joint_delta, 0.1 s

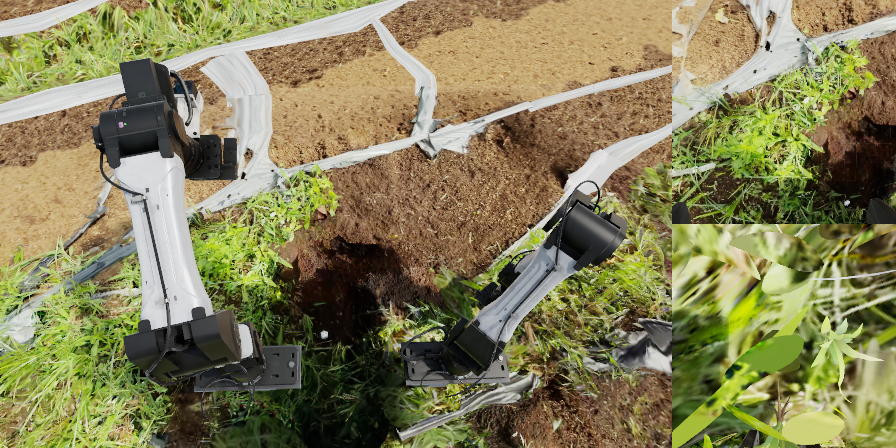R joints -47 126 28 11 1 8, 144 -367 202, 2 -5 -100, -82 -57 1, 23. L joints 13 77 99 -84 7 11, 276 252 674, 49 -2 -87, -1 -100 1, 95. Camera -162 44 1237, 49 -2 -87, -3 -100 1

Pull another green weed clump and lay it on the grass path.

R496556509553497495477
